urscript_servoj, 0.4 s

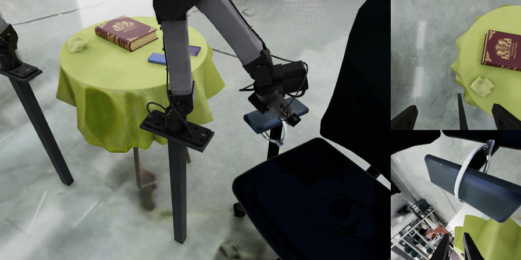R joints -67 85 37 -20 -39 58, 211 -564 50, 69 -1 -72, -63 46 -62, 19. L joints 12 75 99 -84 7 11, 275 387 318, 50 -1 -87, -2 -100 1, 92. Camera -530 -669 608, 64 31 -70, 45 -89 2
servoj([-1.1721, 1.4853, 0.6470, -0.3502, -0.6759, 1.0075]) # right
rq_move(201) # right
servoj([0.2033, 1.3156, 1.7282, -1.4603, 0.1267, 0.1896]) # left
rq_move(0) # left

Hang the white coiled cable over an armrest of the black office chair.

halt
